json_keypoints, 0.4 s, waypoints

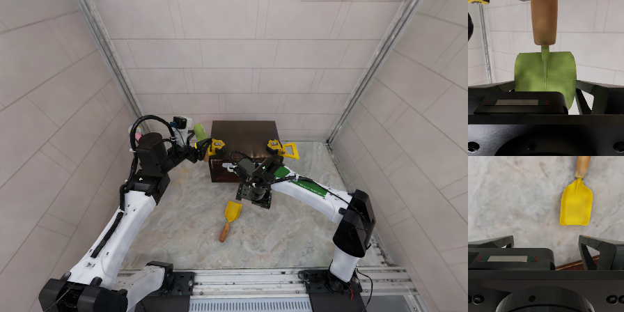R 260 -18 147, 8 10 -99, 27 96 11, 85. L 391 169 391, 81 -58 -9, 58 81 -2, 72. Camera -51 60 811, 64 -1 -77, -1 -100 0
{"right": {"points": [250.8, -29.2, 266.1, 245.7, -67.9, 141.0, 274.5, 32.6, 153.0]}, "left": {"points": [294.4, 239.2, 401.6, 418.2, 206.6, 390.4, 364.4, 131.8, 392.3]}}

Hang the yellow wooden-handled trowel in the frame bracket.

{"right": {"points": [258.7, 17.9, 223.6, 243.7, -28.0, 101.5, 280.7, 71.9, 105.9]}, "left": {"points": [330.8, 268.2, 420.3, 442.3, 217.0, 422.4, 411.4, 175.6, 419.1]}}
